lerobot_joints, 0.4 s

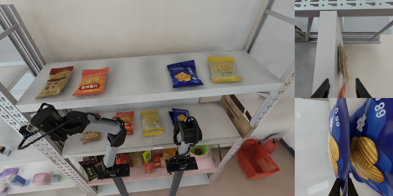R joints -2 83 4 55 13 96, 307 -276 64, 88 -25 -41, -39 12 -91, 15. L joints 115 68 112 -56 79 -80, 86 441 571, 82 57 -4, 2 4 100, 45. Camera -421 8 1068, 72 -4 -69, -9 -100 -3
{"right_j1.pos": -1.7, "right_j2.pos": 83.4, "right_j3.pos": 3.8, "right_j4.pos": 54.7, "right_j5.pos": 13.2, "right_j6.pos": 96.3, "right_grip.pos": 16, "left_j1.pos": 114.5, "left_j2.pos": 68.0, "left_j3.pos": 112.5, "left_j4.pos": -56.1, "left_j5.pos": 79.3, "left_j6.pos": -79.6, "left_grip.pos": 48}

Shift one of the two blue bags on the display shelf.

{"right_j1.pos": -1.8, "right_j2.pos": 83.3, "right_j3.pos": 2.9, "right_j4.pos": 53.2, "right_j5.pos": 12.5, "right_j6.pos": 96.0, "right_grip.pos": 14, "left_j1.pos": 114.5, "left_j2.pos": 68.0, "left_j3.pos": 112.5, "left_j4.pos": -56.1, "left_j5.pos": 79.3, "left_j6.pos": -79.6, "left_grip.pos": 48}
